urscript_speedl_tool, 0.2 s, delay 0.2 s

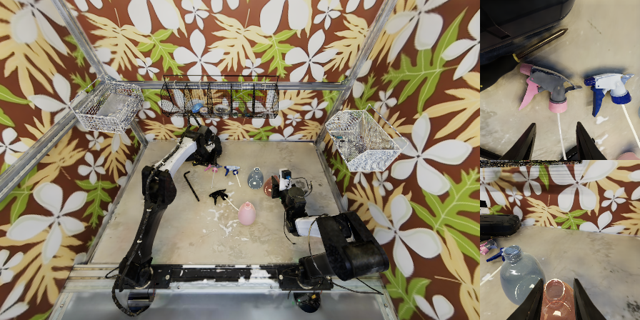R 176 663 424, -19 19 96, 98 1 19, 34. L -151 728 549, 23 97 13, 97 -21 -15, 45. Camera 797, 0 78 62, 100 -1 0

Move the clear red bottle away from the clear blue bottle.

speedl(in_tool([0.007, 0.007, -0.003, 0.01, -0.01, 0.00]), a=5) # right
rq_move(209) # right
speedl(in_tool([0.000, 0.004, 0.061, 0.02, -0.02, 0.01]), a=5) # left
rq_move(132) # left
